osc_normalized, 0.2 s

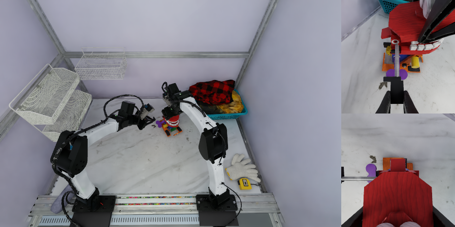R 445 -83 176, 34 19 -92, 52 -85 1, 80. L 417 44 151, 40 -68 -61, -86 -51 0, 17. Camera -105 -70 883, 62 -1 -79, -1 -100 1

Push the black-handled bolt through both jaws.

[0.001, 0.000, 0.004, 0.003, 0.004, 0.007, 0.17, 0.005, -0.004, 0.001, 0.000, 0.000, 0.000, 1.00]
